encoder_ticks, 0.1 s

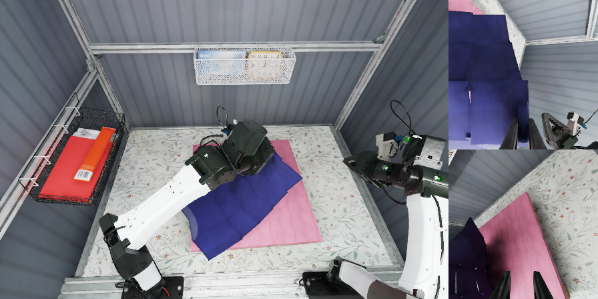R joints -22 64 83 -68 -32 18, 271 -323 332, 72 28 -64, -22 -78 -59, 24. L joints -54 95 110 -45 -7 -85, 292 -69 376, 59 -62 -51, 24 -47 85, 11. Camera -111 73 882, 63 -2 -78, -3 -100 0
1794,2774,2994,1269,1687,2252,24,1430,3131,3294,1532,1970,1078,11

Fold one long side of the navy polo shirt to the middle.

1750,2804,3046,1179,1645,2162,23,1396,3205,3306,1558,1885,1059,0
